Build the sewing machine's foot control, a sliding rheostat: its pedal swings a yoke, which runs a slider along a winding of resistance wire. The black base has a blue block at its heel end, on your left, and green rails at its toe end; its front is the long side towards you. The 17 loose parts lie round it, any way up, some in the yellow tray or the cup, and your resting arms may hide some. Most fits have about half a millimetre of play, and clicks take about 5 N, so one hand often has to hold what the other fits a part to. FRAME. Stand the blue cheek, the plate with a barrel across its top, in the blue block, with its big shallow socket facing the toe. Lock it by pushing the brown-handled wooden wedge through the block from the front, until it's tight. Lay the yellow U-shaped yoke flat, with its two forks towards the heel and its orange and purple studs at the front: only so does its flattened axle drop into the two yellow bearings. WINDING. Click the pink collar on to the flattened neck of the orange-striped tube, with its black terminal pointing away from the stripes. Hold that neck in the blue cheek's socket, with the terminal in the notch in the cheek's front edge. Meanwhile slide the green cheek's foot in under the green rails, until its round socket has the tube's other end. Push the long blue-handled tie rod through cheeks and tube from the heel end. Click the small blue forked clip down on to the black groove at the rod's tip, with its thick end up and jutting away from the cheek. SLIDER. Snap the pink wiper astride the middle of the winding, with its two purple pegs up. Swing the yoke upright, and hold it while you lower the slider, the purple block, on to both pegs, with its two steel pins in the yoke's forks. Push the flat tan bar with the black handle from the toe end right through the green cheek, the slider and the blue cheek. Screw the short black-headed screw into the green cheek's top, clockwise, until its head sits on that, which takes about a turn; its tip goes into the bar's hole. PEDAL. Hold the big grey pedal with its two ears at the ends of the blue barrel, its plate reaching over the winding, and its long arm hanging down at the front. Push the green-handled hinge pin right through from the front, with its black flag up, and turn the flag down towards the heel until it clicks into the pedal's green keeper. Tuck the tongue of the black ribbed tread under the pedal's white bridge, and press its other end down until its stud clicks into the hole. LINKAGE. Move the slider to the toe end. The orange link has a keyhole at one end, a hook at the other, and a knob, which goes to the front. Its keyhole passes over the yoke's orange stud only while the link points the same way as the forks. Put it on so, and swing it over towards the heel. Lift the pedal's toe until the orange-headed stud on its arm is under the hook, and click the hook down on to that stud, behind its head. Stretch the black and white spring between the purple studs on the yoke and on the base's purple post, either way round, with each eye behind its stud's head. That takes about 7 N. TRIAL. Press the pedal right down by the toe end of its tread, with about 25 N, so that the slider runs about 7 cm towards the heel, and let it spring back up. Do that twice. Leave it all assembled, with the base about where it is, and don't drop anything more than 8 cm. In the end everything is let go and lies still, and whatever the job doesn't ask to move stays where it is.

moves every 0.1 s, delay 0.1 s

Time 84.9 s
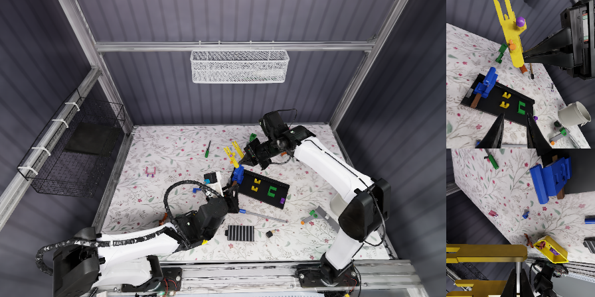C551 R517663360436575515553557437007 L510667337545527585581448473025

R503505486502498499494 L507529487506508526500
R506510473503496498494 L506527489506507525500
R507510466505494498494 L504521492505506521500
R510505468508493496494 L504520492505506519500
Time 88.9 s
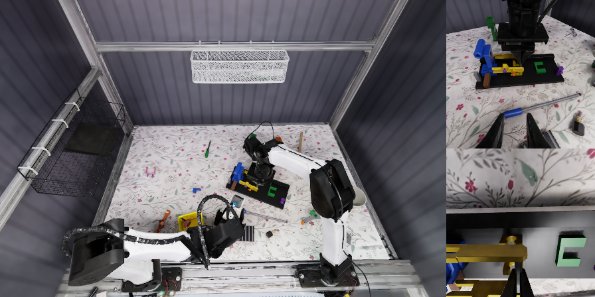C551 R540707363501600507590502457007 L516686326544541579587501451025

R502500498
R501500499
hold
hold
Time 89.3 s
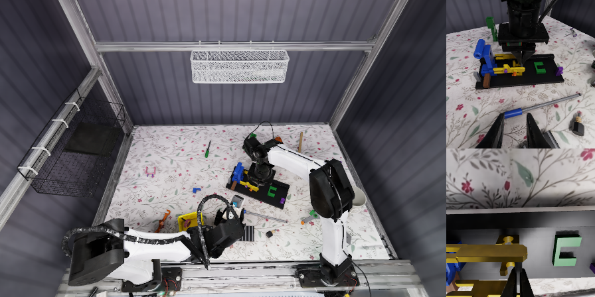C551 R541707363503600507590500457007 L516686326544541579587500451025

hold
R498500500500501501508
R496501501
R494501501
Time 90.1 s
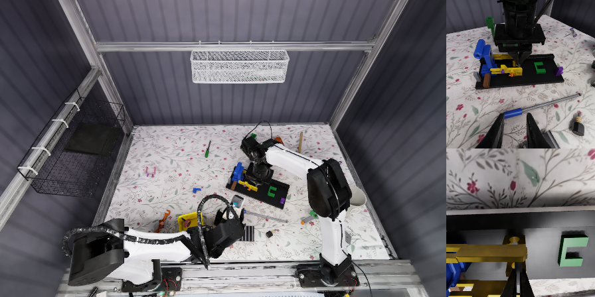C551 R539707364503600507590500457007 L516686326544541579587500451025

R497501500
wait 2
R499502499
R499505499
R500507498498499500500
R500509498
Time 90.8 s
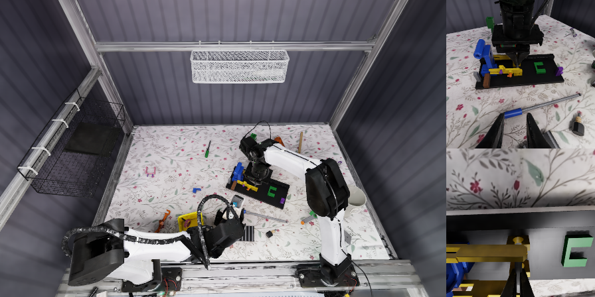C551 R538707364503600507590500456007 L516686326544541579587500451025

R500508498
R500505498
R499503498
R499503499
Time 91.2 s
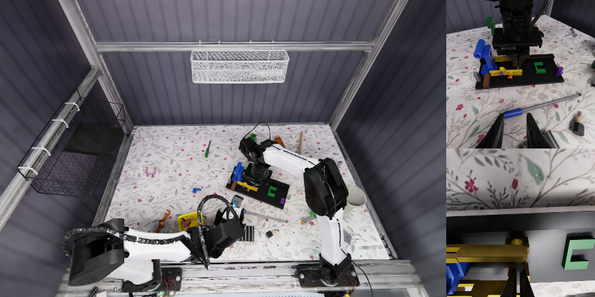C551 R538709364504600506590499456007 L516686326544541579587500451025

R499503499
R499503498
R501503502500498501500
R503503504501497500500
R504502505501497500500
R505502505501497500500
R504502503
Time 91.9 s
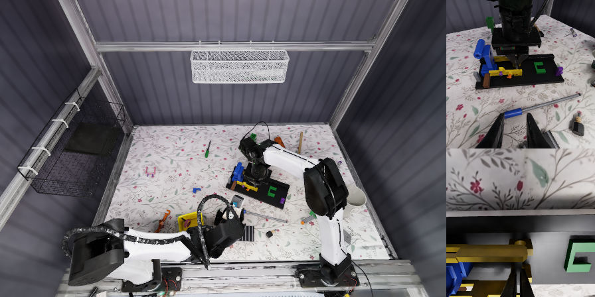C551 R538709364503600507591500459007 L516686326544541579587500451025

R504502502
R504502502
R504501501
R504502501497500501500
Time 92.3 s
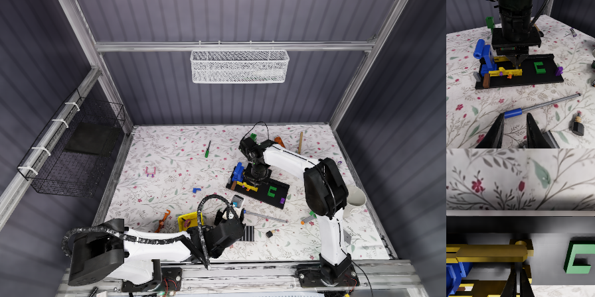C551 R538709364503600507592500460007 L516686326545541579587500451025

R503502500494500502500
R503502501494500502500
R501500502497500501500
R499498501497500501500
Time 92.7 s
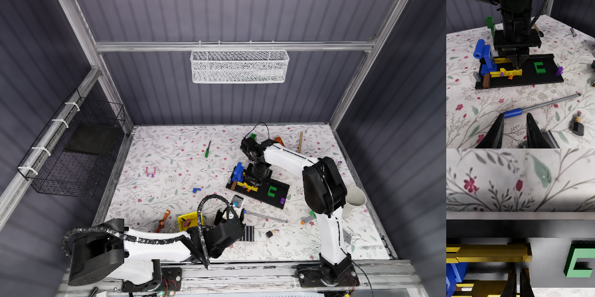C551 R538711364501600502592500460007 L516686326545541579587500451025

R499498499497501502500
R499501499497501502500
R500504499
R500505499
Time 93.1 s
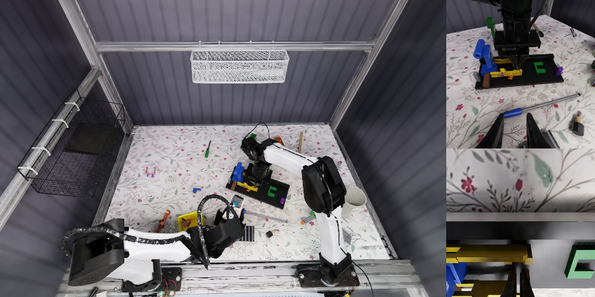C551 R538711364500600501592500460007 L516686326545541579587500451025

R500505499
R500504499
R500502499
hold
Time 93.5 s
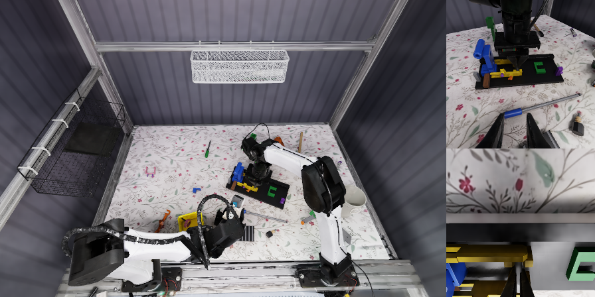C551 R538712364500600500592500460007 L516686326545541579587500451025

hold
hold
hold
hold
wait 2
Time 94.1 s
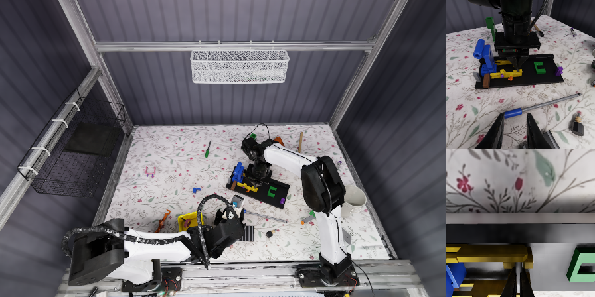C551 R538712364500600500591500460007 L516686326545541579587500451025

hold
R501499499500500499518 L488507498493496501500
R502499497499500498518 L476515496485492502500
R502486498500498498511 L467517494479488502500
R502473498500497498500 L462519494476485502500
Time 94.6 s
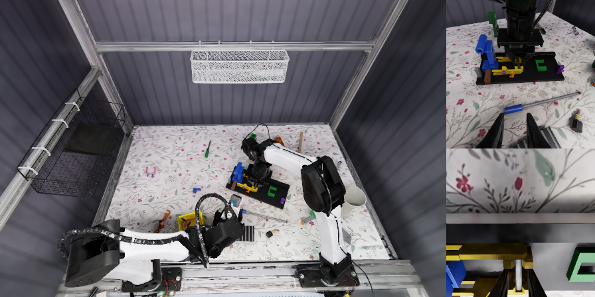C551 R538712364500600499591500460024 L514686326543546578589496454025

R506467513506492500500 L460520494474483503500
R511466527511487501500 L459522493474482503500
R512473524511488501500 L467520492480487504500
R517476532514487500500 L469519491481487503500
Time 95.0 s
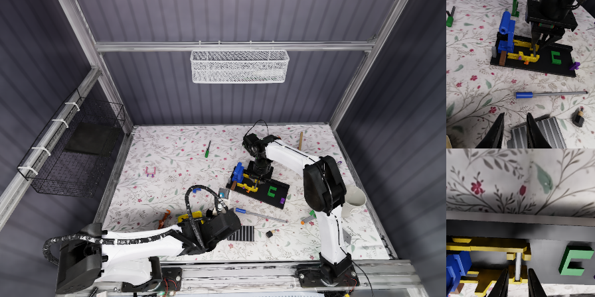C551 R540708367500600500594500466024 L505688326533561572594485470025

R518478538518485501500 L470517491481487503500
R517479539519485501500 L473513494483487502500
R521481541519484499500 L473511493483486501500
R524483542519483497500 L472512492482485501500
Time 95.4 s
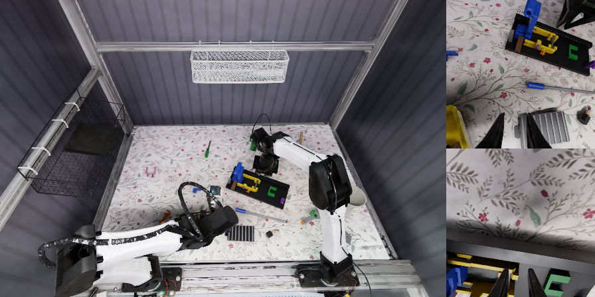C551 R546706375498600509597504478024 L499690325525571565597480484025

R520485537518485497500 L473512492484486501500
R522485539518485496500 L473511492483486501500
R524483541519484494500 L472511491482485501500
R520481539519486495500 L475510492484486501500
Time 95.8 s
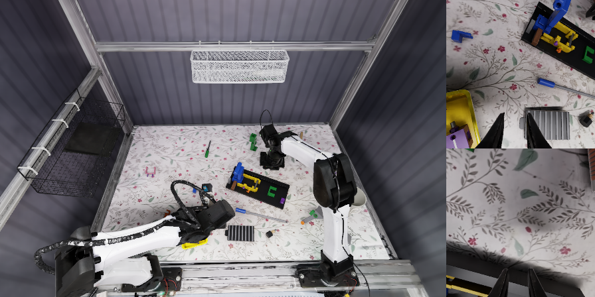C551 R554707385499598520600503492024 L493691324519580557597476501025

R523482540519486493540 L475510491484486501500
R524483540519486492540 L474512489483486502500
R520482538518487492521 L476511490485487502500
R523484540517488490500 L476510490484486502500
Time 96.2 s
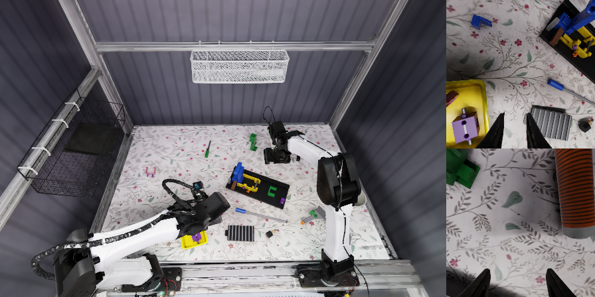C551 R562706394501595532600497505063 L488692324514586549595474518025

R524485542517487489500 L475511489483485503500
R521487538516489490500 L477511490485486503500
R525493539514491489500 L476512488483485503500
R527497539513493489500 L474512487482483502500
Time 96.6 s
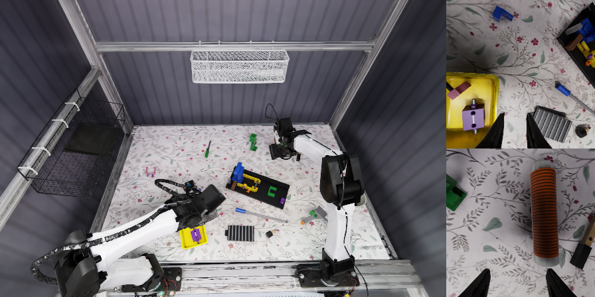C551 R569704403504590543598488515064 L484692324510591541591475534025

R520498531510495491500 L477510489484486503500
R512493525509497494500 L477510488484485503500
R503486519509498497500 L476511486482483503500
R499483517509499499500 L472511487480480502500
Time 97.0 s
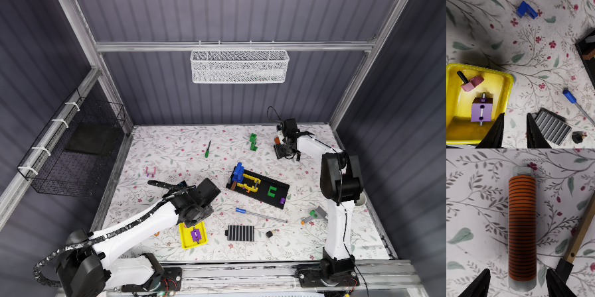C551 R577708408509588546596480519064 L479693324507595531584478550025

R498484515508500499500 L471511485479478502500
R498485514507500499500 L473511484479479502500
R498486513507500500500 L476510482480482502500
R498487512506500500500 L479509482482485502500
